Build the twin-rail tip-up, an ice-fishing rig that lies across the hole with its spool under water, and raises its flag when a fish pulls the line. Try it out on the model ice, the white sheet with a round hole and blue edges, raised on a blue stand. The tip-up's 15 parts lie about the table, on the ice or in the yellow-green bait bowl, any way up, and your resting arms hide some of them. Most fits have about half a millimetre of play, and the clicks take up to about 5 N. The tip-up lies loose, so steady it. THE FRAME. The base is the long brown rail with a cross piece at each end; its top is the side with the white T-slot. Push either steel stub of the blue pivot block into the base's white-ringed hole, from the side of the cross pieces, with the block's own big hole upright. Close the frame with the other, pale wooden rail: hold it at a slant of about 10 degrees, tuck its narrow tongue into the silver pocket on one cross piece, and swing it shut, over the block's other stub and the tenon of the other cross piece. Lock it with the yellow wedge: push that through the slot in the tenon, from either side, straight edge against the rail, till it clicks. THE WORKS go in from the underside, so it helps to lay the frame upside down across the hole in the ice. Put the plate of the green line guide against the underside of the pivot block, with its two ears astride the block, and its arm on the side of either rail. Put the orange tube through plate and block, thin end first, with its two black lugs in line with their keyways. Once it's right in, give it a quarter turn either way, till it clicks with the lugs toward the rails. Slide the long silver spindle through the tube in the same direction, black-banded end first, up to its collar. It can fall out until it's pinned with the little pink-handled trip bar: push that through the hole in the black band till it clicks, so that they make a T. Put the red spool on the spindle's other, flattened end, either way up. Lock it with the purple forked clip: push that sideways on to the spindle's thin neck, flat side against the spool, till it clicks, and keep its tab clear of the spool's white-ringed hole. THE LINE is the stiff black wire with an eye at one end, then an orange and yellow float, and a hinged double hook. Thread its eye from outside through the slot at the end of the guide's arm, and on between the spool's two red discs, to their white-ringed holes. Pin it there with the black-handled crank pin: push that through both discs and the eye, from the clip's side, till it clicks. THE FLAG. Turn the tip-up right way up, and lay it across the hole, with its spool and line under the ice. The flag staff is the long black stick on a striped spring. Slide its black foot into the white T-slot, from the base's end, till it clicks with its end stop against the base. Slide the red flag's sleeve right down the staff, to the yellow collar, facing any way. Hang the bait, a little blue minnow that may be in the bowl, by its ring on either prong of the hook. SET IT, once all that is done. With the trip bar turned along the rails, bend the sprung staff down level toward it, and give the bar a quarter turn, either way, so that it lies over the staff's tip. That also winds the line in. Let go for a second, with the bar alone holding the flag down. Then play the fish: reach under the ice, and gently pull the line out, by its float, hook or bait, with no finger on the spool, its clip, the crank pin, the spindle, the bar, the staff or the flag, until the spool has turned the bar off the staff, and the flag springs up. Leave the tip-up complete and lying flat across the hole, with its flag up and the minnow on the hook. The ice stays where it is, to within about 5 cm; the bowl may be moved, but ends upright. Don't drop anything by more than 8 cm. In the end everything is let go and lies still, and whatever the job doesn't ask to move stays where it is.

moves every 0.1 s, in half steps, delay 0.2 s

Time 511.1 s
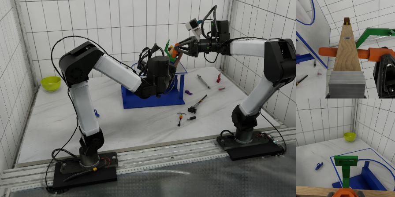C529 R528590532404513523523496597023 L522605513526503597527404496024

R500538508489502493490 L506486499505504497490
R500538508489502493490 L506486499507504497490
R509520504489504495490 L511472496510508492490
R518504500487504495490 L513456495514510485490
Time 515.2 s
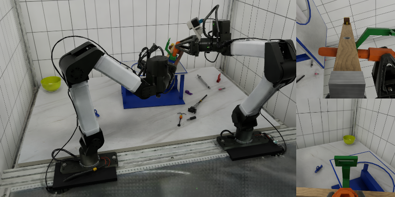C529 R529588532403510524523495597023 L522604513527501596526404494024

R497540505491502494490 L505494497
R497540505491502494490 L505494497
R497538505491502494490 L505494497
R497538505491502494490 L505494497
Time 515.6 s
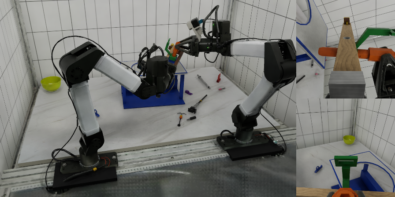C529 R529589532403510524523495597023 L522604513527501596526404494024

R497538505491502494490 L505494497
R497538505491502494490 L505494497
R497538505491502494490 L505492497
R497538505491502494490 L505492497
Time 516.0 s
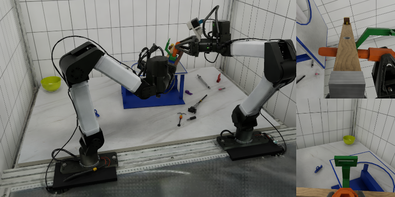C529 R529589532403510524523495597023 L522605513527501596526404494024

R497538505491502494490 L505492497
R497538505492502492490 L505492497
R497538505492502492490 L505494497
R497538505492502492490 L505492497
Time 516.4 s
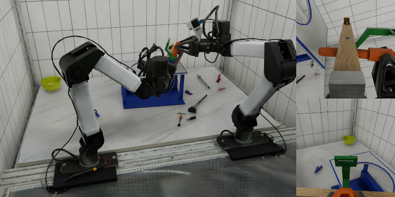C529 R529589532403509524523495597023 L522605513527501596526404494024

R497538505492502492490 L505494497
R497538505492502492490 L505494497
R497538505492502492490 L505494497
R505526503487502495490 L508476494506504493490
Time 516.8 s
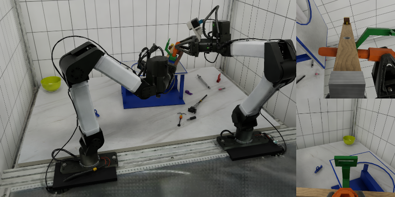C529 R529589532403509524523495597023 L522605513527501596526404494024

R514516501482502496490 L512460492509506486490
R512528501479502493490 L512442490513508478490
R510542500473502492490 L513428487518510473490
R504566501470500489490 L511420486519510471490
R502588502464500486490 L512410484522512468490
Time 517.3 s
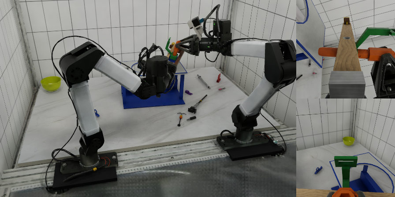C529 R529587531403509524524495597023 L523603513528499596524403492024

R497598503464500486490 L509412486522512468490
R497602503466500486490 L509412486522510468490
R500598502467502484490 L509414486520510468490
R500594502467500484490 L509412486520512468490
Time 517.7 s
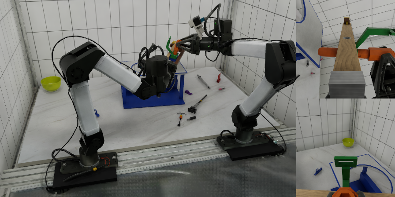C529 R530586531403507525524495597023 L523603513529498596524403491024

R500580502472500488490 L509428488516508475490
R500568502476500488490 L508444492511506480490
R500566502476500488490 L508448492510506482490
R500560502480500489490 L506458493507504485490
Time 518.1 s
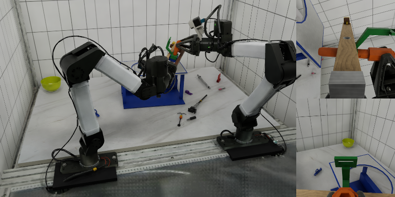C529 R530587531403507525524495597023 L523603513529499596524403491024

R500552502482500490490 L505468495505504489490
R499550504483500492490 L503474497504502493490
R499548504485500493490 L503480497501502494490
R499544504487500493490 L503486497501500496490
R499540504487500493490 L500492498500500498490
R499538506489500493490 L500498498498500502490
R499534506491500494490 L498504500497498503490
R499534506491500494490
R499534506491500494490
R499534506491500494490
R499534506491500494490
R499534506491500494490
R499534506491500494490
R499534504491500494490
R499532504491500494490
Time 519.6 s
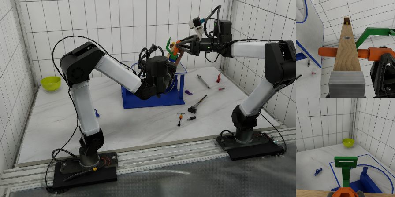C529 R529587531403507524524495597023 L523604513528499596524403492024

R499532504491500494490
R499530504493500494490
R499530504493500494490
R499528504493500494490
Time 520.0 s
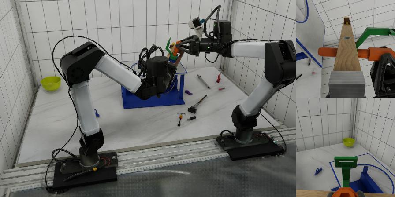C529 R529588531403507524524496597023 L523604513528500596524403493024

R501528504493500494490
R501528504493500494490
R501528504493500494490
R501528504493500494490
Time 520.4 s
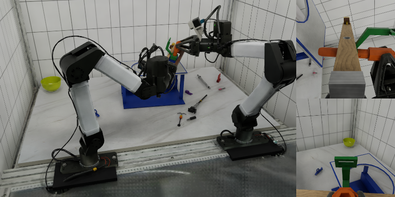C529 R529588531403507524524496597023 L523604512528500596525403493024

R501528504493502494490
R501528504493502496490
R501526504493502496490
R501524504493502496490 L500496500
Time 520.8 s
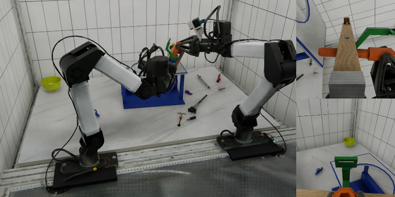C529 R529588531403508524523496597023 L523604512528501596525404493024

R501522504493502496490 L500494500
R501522504493502496490 L500494500
R502514502495502497490 L500494500
R500508502498502498490 L500494500
R500504502498500500490 L500494500
R500500502500500500490 L500494500
L500494500
L500494500
L500496500
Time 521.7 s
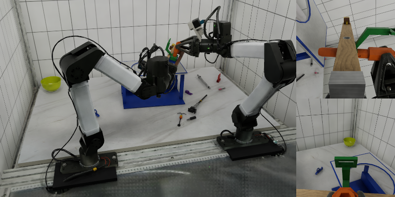C529 R529588531403507523523496597023 L523604512528501596526404493024

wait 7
R500504502498502500520
R500504502498502500520
R500504502498502500518
L476522515494488507490
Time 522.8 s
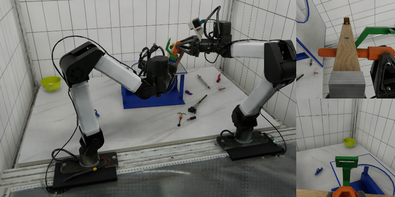C529 R529589532403507524524495597041 L526601510533497594521403489024

R501498494 L466540523491482514490
R501498494 L468540522491484514490
R502498492 L471540520491484514490
R502498492 L471540518491484514490
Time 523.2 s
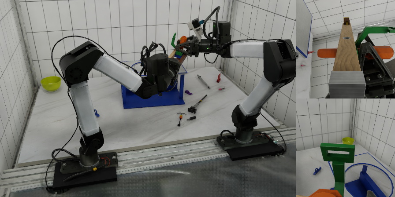C529 R529589532403507525524495597042 L527598509535494593518402487024

R502498492 L471542518491484514490
R502498492 L473542519491484514490
R502498492 L473542519491484514490
R502498492 L471542518491484514490
R501498494 L471542518491484514490
R501498494 L473542519491484514490
R501498496 L473542519491484514490
R501498496 L473542519491484514490
R501498496 L471540518491484514490
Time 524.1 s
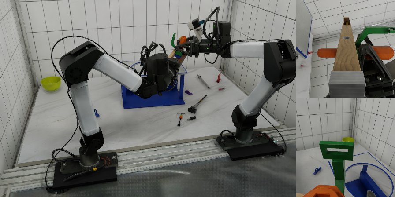C529 R529589532403508525524495597042 L527598510535494594518402487024

R501498496 L471542518491484514490
R501496496 L476540517491486514490
R500494498 L478540514491488514490
R500496498 L478540514491488514490
R500496498 L479540512491488514490
R500496500 L479540512491488514490
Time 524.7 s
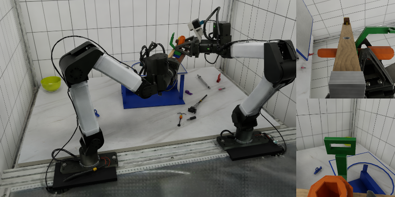C529 R529589532403508525524496597042 L526598510534494594518402488024

R500496500 L479540512491488514490
L479540512491488514490
L479540512491488514490
R500496500 L483538511491490512490
L486532507493492511490
L493526505494496507490
L496522501496498507490
